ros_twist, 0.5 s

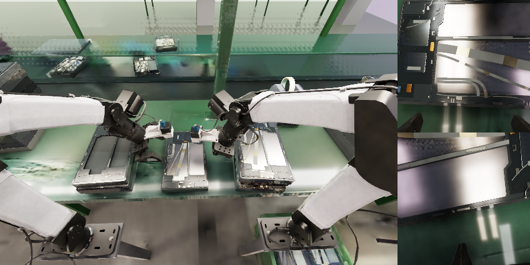R 249 -91 57, 5 27 -96, 98 -21 -1, 0. L 273 111 58, 4 -55 -83, -100 -1 -4, 94. Camera -71 -17 557, 64 -3 -77, -3 -100 1

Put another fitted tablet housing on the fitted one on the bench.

right_twist: {linear: {x: 0.000, y: 0.000, z: 0.001}, angular: {x: 0.00, y: -0.01, z: 0.00}}
right_gripper: {position: 0.000}
left_twist: {linear: {x: -0.004, y: -0.003, z: -0.001}, angular: {x: 0.00, y: 0.01, z: -0.02}}
left_gripper: {position: 0.094}
